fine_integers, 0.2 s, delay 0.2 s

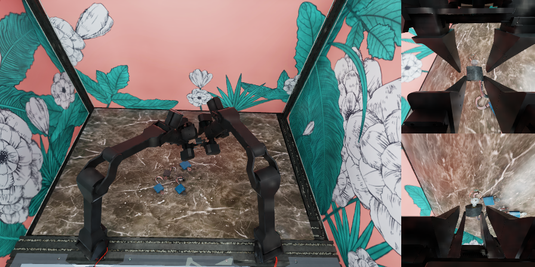R 426 -66 140, 19 46 -87, -92 -22 -32, 51. L 421 -39 135, 37 -64 -67, -93 -21 -32, 29. Camera -146 -57 876, 64 -1 -77, 1 -100 2
42609,-6562,13978,-21200,15549,1672,5117,42146,-3942,13550,19716,-18068,11296,2877

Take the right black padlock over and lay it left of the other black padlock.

40598,-10845,19883,-21252,15664,1543,5085,42160,-3912,13562,19716,-18065,11301,0
